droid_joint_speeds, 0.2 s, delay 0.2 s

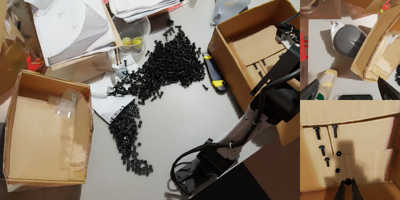R joints -77 113 89 -64 -2 -63, 94 -597 83, 5 -3 -100, -23 -97 2, 9. L joints 13 77 97 -86 7 12, 269 274 304, 43 -2 -90, -1 -100 2, 92. Camera -14 -18 932, 29 -19 -94, -55 -84 0

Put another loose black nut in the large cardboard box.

[-0.01, 0.03, -0.09, 0.13, 0.01, -0.02, 0.96, 0.00, 0.00, 0.00, 0.00, 0.00, 0.00, 0.00]
